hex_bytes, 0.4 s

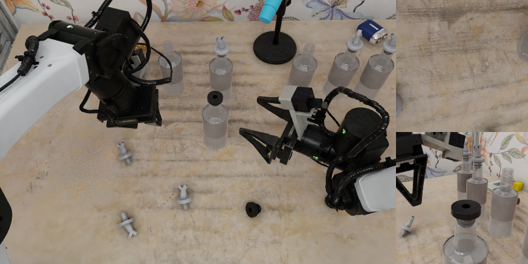R 80 558 374, -87 0 49, 49 0 87, 74. L -127 586 386, 26 96 10, 97 -25 -7, 48. Camera 705, -4 85 52, 100 4 0

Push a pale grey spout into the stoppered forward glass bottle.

8008008008008008002FA7CD60C8C9A347CC3407A6
